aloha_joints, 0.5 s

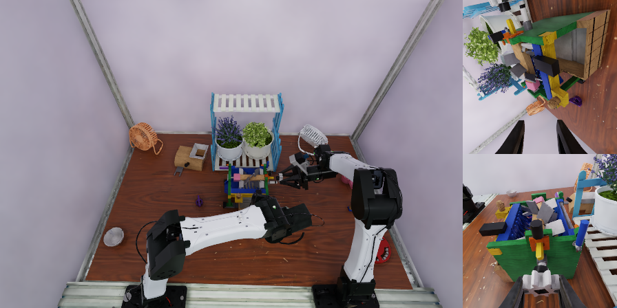R joints 0 119 81 -51 -75 -83, 380 -138 131, 0 97 -26, 100 -2 -9, 35. L joints -71 109 95 -68 -55 32, 249 -17 197, 79 18 -58, -61 26 -75, 34. Camera -115 58 882, 64 0 -77, 0 -100 0
[-1.245, 1.905, 1.666, -1.194, -0.953, 0.552, 0.37, 0.002, 2.077, 1.420, -0.887, -1.313, -1.452, 0.37]

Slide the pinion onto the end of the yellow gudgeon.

[-1.245, 1.905, 1.666, -1.194, -0.953, 0.552, 0.37, 0.004, 2.074, 1.418, -0.872, -1.322, -1.443, 0.00]
